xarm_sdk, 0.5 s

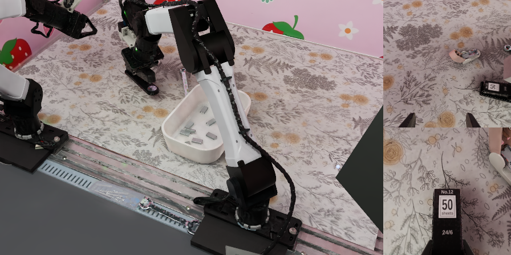R 304 164 65, 23 44 -87, 88 -47 -1, 25. L 293 313 167, 74 -20 -64, -26 -97 0, 50. Camera -535 -444 795, 65 34 -69, 45 -89 -2
right.set_servo_cartesian([303.5, 163.7, 65.0, -179.5, -29.4, 61.5])
right.set_gripper_position(226)
left.set_servo_cartesian([293.4, 313.4, 167.1, -179.9, -49.9, -15.2])
left.set_gripper_position(442)

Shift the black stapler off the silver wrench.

right.set_servo_cartesian([295.1, 168.4, 62.8, -180.8, -27.1, 88.3])
right.set_gripper_position(107)
left.set_servo_cartesian([293.3, 313.3, 167.2, -180.0, -49.9, -15.1])
left.set_gripper_position(445)
